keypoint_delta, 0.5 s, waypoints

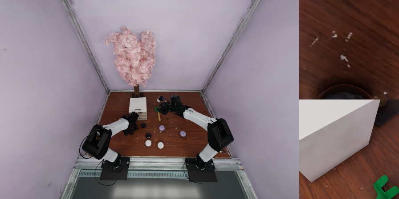R 78 701 501, -68 57 46, 56 0 83, 47. L -170 854 356, -9 98 16, 87 0 50, 70. Camera 876, -1 77 64, 100 1 0

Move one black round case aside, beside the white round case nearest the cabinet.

R500500500502500504497500496 L497505498503502495495499491
